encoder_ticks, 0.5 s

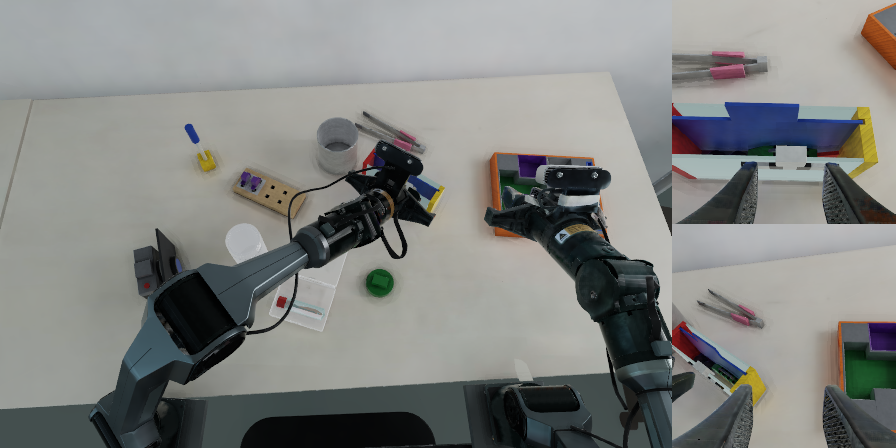R joints -1 55 -40 9 28 -2, 295 -296 260, 80 6 -60, -2 -99 -13, 39. L joints -47 126 -94 30 21 -41, 385 -139 128, 58 -44 -68, -61 -79 -1, 37. Camera 10 -5 860, 39 -1 -92, -5 -100 -1
2035,2678,1588,2153,2372,2024,39,1517,3487,984,2387,2285,1576,37

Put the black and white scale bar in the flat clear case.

2035,2678,1588,2153,2372,2024,40,1517,3485,972,2403,2281,1561,38
